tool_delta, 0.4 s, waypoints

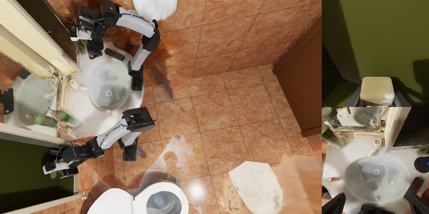R -355 711 581, -58 81 -11, -18 1 98, 92. L -491 857 -8, -83 28 -49, -49 5 87, 38. Camera 1058, 0 94 35, 100 0 0

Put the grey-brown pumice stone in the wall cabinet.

R500500500500500500499 L500501500500500500510
